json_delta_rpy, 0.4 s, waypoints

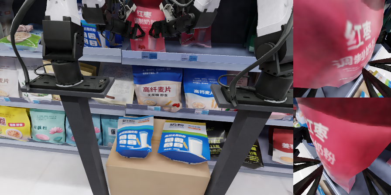R 428 36 118, 72 61 -34, 65 -76 -1, 91. L 430 144 111, 70 -62 -34, -66 -75 3, 91. Camera -362 3 282, 83 9 -56, 12 -99 1

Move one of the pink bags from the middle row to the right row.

{"right": {"position": {"x": 0.2, "y": 2.1, "z": -1.0}, "rotation": {"roll": 0.1, "pitch": -0.1, "yaw": -0.3}, "grip": 1.00}, "left": {"position": {"x": 0.0, "y": -1.1, "z": 1.3}, "rotation": {"roll": 0.4, "pitch": -0.3, "yaw": 0.2}, "grip": 1.00}}
